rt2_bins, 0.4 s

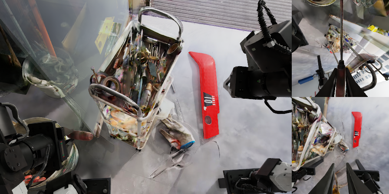R 227 -146 588, 43 13 -89, -4 -99 -17, 27. L 131 269 533, 45 -32 -83, 89 10 45, 20. Camera 0 106 1044, 41 -6 -91, -6 -100 4

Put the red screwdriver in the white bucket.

0 128 128 128 128 128 128 180 151 186 90 117 158 150 230
